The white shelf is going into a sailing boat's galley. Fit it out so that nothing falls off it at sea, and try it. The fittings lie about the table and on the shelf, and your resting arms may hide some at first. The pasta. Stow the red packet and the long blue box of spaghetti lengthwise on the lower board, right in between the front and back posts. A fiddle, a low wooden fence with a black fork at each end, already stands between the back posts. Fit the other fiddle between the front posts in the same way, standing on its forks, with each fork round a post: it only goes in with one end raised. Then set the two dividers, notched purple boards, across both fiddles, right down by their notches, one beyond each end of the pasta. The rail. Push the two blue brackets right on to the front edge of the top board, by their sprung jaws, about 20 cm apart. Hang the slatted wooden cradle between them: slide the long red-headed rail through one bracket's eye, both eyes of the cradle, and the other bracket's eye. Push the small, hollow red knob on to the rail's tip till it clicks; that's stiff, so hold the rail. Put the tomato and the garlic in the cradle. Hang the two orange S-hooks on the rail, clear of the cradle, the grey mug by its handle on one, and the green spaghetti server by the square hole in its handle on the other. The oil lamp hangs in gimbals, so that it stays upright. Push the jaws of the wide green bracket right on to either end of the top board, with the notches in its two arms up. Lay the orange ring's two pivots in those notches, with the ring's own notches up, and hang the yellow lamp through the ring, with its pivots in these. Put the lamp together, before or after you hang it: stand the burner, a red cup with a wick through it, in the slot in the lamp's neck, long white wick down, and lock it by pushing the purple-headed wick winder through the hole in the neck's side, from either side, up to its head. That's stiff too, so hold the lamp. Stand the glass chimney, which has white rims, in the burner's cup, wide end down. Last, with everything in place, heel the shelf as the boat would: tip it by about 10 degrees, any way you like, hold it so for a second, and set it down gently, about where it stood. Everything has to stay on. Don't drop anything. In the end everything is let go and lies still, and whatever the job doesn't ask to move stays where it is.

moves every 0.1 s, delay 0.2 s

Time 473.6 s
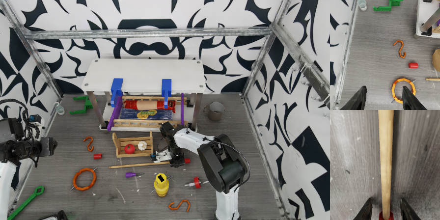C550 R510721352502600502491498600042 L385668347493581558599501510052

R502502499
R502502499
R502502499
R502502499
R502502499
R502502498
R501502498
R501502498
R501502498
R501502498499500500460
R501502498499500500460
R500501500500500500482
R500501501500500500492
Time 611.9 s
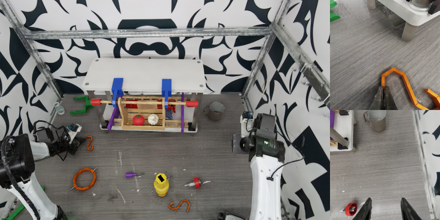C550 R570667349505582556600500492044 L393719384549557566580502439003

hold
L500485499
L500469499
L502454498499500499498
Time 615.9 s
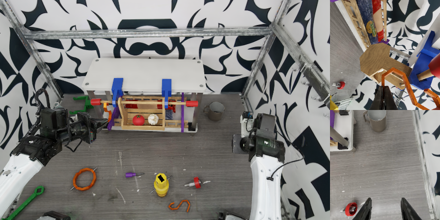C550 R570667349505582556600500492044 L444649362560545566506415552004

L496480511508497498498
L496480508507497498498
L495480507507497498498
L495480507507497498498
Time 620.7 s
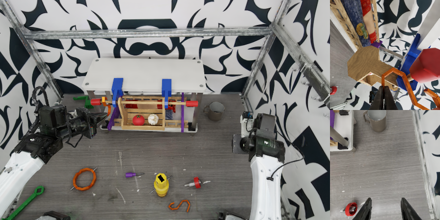C550 R570667349505582556600500492044 L443645366559539570502412547004

L499498498
L499498498
L499498498
L499498498
hold
L500502499
L500503500
L500503500
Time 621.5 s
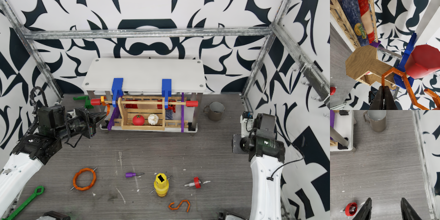C550 R570667349505582556600500492044 L443644365559537571502411545004

L500504500
L500505499498500501498
L500505499
L499505499
L499504499
L500503499499501501498
L500503499
L500503499
L500503500
L499503500
L499503500
L499503500
L499503500
L499503500
L500503500
L500503499
L501502500
hold
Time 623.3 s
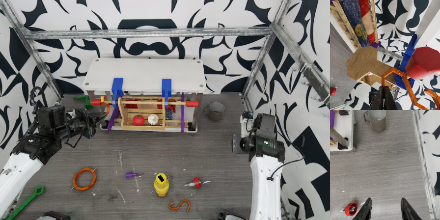C550 R570667349505582556600500492044 L442644366559538571502411546004

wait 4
L503497502502501499498
L505492504505502498498
L506493507505502498498
L506495509505502498498
L505499510504502498498
L504500510504502498498
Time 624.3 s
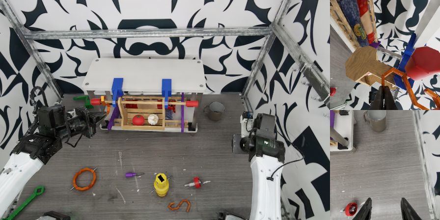C550 R570667349505582556600500492044 L443644366560537571502411545004

L503501510504501498498
L502502511504500499498
L501502511504500499498
L500503511504500499498
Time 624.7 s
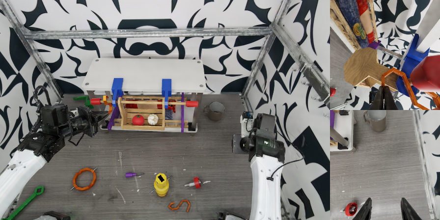C550 R570667349505582556600500492044 L444646368561537570502411545004

L500503511504500499498
L500504510504500499498
L500505508503500499498
L500506507503500499498
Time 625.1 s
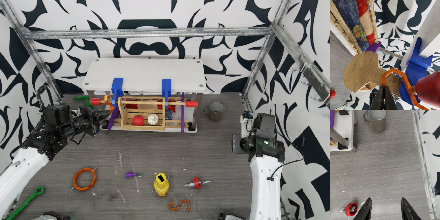C550 R570667349505582556600500492044 L444648371561536570502410544004

L501508505
L501509504
L501510503
L501509502
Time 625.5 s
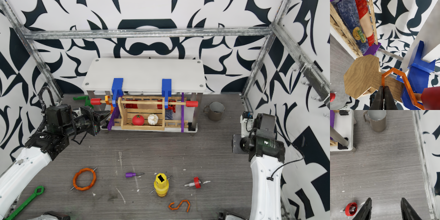C550 R570667349505582556600500492044 L444650372561536571502410543004

L501506502
L500506501501500500498
L498506500499499500498
L497508498498498501498
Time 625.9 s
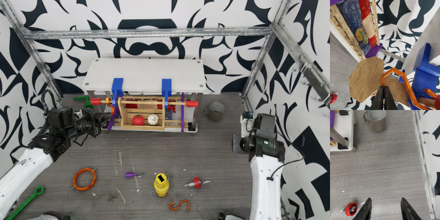C550 R570667349505582556600500492044 L444652372561535571502410543004

L496511497497498501498
L496510497497498501498
L497508498497498501498
L497505498
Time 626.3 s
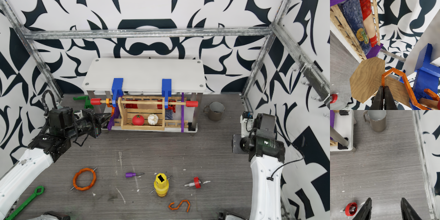C550 R570667349505582556600500492044 L444654372561537570502411545004

L497504498
L497504499
L497503499
L497503499
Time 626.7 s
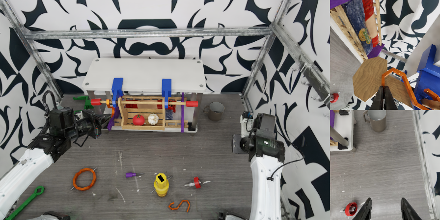C550 R570667349505582556600500492044 L444654371561538570503411545004

L497503499
L497503499
L497503499
L497503499
L497503499
L498503499
L499503499
L499503499
L500503499
L500503499
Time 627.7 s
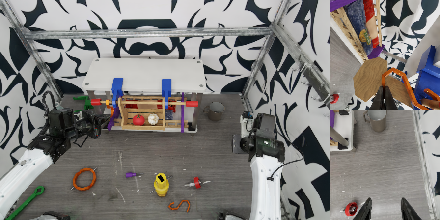C550 R570667349505582556600500492044 L443654371559538571503411545004

L500503499
L500503499
L500503499
L500503499
L500503499
L501503499
L501503499499500500516
L501503499499500500516
L501502499499500500512
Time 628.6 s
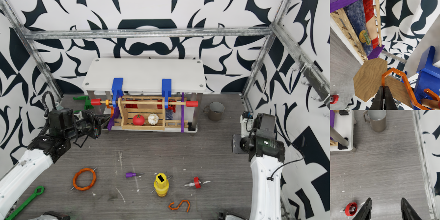C550 R570667349505582556600500492044 L443655371559538571503411545006

L501496500
L502496500
L502496500
L502496500
L502496500
L502496500
L502496500
L502496500
L502496500
L501496501
L501496501
L500496501
L501496501
L500496501
L501496501
L501496501
R494502491500493497500 L494492492
R488504482500486493500 L487488484
R483506475499480490500 L480484476
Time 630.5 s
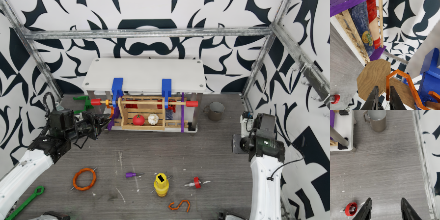C550 R570667348505582556600499493044 L443656371559539571503412547018

R480508473498476489500 L477485472501502501500
R478511474496475488500 L476497474499506509500
R477514474495474488500 L475508478498509517500
R477515475495474487500 L477514483498512523500
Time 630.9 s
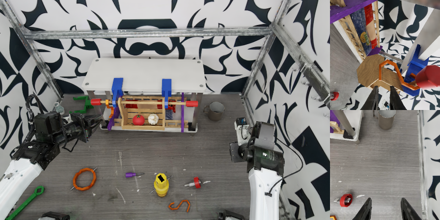C550 R565668341503581559598487512044 L434649364556537574501410544018

R479515475495475487500 L478512486500514525500
R480516476495476486495 L480513487500515526500
R482517476495477485495 L479516488499515527500
R483517477495478485500 L478517487499515527500
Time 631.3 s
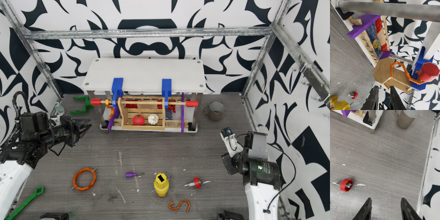C550 R557670334497582558589476538042 L425652360551550570524414545018

R484518478494479484500 L477516487499515527500
R485518480494480484500 L476516488500514528500
R486519481494481484500 L475515489500514528500
R488519481495482483500 L473515489500513528500
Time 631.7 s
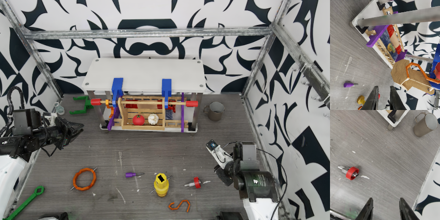C550 R549673328493582556572465560039 L417656357544563564549423541018

R489518482496483483500 L471514490499513528500
R490518483496483483500 L471514491499513529500
R492518485497485482500 L471514491499513529500
R493519486497485482500 L470514491499513529500
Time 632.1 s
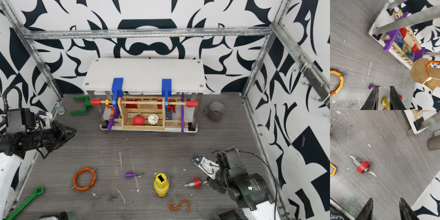C550 R541678323490585551548459577039 L409659354533572561571439535018

R493519487497486482500 L469513491499512528500
R494519488497486482495 L469512492500512528500
R494519489498486482495 L469511492500512528500
R494519489498486482500 L469512490499512529500
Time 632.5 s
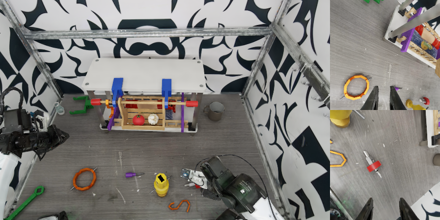C550 R534683318491588547523455587037 L400663351519579558587460527018

R495519490498485482500 L469514489499512529500
R495519490499485481500 L469515490498512529500
R495519491499484481500 L468513492499512529500
R495518491500483481500 L476508497500509521500
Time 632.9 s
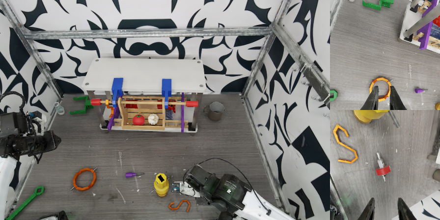C550 R529688314494590543498456590035 L391666348503582557597484518018

R496517492500482482500 L485504500500506514500
R496517492501481482500 L492501503500504508500
R495516492501480483500 L495501503500503505500
R495516492501480482500 L497502503500502503500
